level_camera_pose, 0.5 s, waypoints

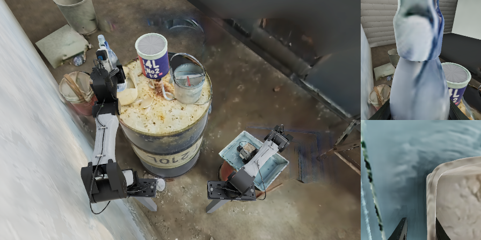R 426 1375 431, -12 96 24, 73 -8 68, 31. L -279 639 601, -14 10 99, 99 0 14, 61. Camera 1861, 0 88 47, 100 0 0
R607844358488596524573492568031 L430660400486510599599500514061

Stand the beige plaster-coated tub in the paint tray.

R607839357490597523571491570040 L430660400487510599599500513022
